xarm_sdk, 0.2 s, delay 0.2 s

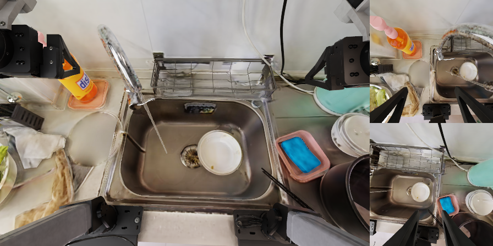R 275 -252 508, 45 6 -89, 10 -99 -1, 43. L 277 274 520, 47 -2 -88, 1 -100 2, 92. Camera 53 3 750, 44 3 -90, 3 -100 -1
right.set_servo_cartesian([275.2, -252.3, 508.5, -179.3, -26.8, 5.5])
right.set_gripper_position(400)
left.set_servo_cartesian([277.0, 274.0, 520.2, 178.6, -28.2, 1.0])
left.set_gripper_position(850)

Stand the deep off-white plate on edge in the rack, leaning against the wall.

right.set_servo_cartesian([276.1, -225.6, 455.0, -184.1, -20.0, 26.5])
right.set_gripper_position(299)
